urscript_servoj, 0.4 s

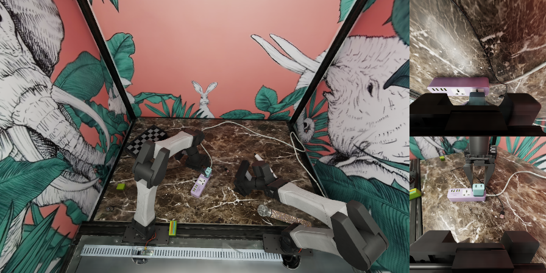R joints 33 73 31 -4 -24 -22, 223 -96 58, 31 69 -65, 91 -42 -2, 36. L joints -25 117 87 -61 19 -90, 298 57 65, -16 -28 -95, 90 -43 -2, 38. Camera -134 48 852, 65 4 -76, 7 -100 1
servoj([0.5693, 1.2760, 0.5408, -0.0657, -0.4265, -0.3854]) # right
rq_move(130) # right
servoj([-0.4415, 2.0357, 1.5104, -1.0707, 0.3262, -1.5694]) # left
rq_move(124) # left

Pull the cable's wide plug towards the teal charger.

rq_move(132) # right
servoj([-0.4392, 2.0326, 1.5120, -1.0833, 0.3223, -1.5675]) # left
rq_move(47) # left
